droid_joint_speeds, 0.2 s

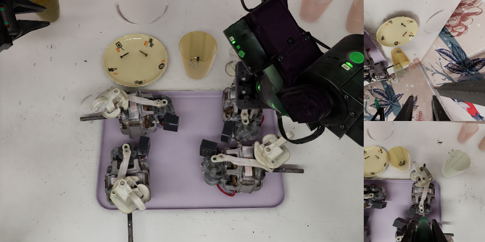R joints 41 83 80 -58 24 33, 310 -129 240, 60 -2 -80, 2 -100 3, 19. L joints 9 102 85 -36 49 -100, 456 250 223, 50 -68 -54, 85 25 47, 22. Camera -2 1 728, 44 -1 -90, -1 -100 0

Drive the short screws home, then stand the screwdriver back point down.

[-0.09, 0.34, 0.50, -0.32, -0.43, -0.61, 1.00, 0.00, 0.00, 0.00, 0.00, 0.00, 0.00, 0.76]
